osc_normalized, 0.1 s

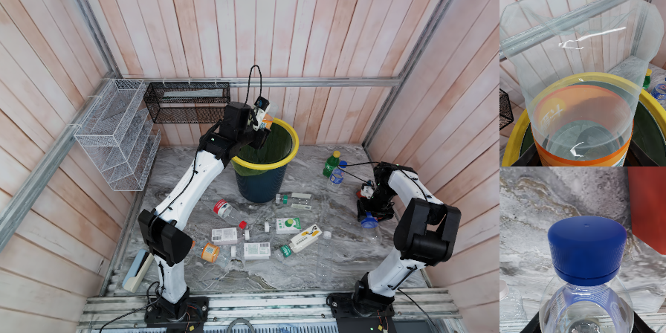R 264 -392 91, -16 2 -99, -11 -99 -1, 58. L 469 19 378, 76 -49 -41, -59 -79 -15, 58. Camera -121 69 891, 63 -2 -77, -3 -100 0

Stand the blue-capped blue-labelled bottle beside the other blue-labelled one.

[0.002, 0.006, -0.001, 0.000, 0.000, 0.000, -0.10, -0.001, 0.000, 0.003, 0.002, -0.003, 0.003, -0.72]
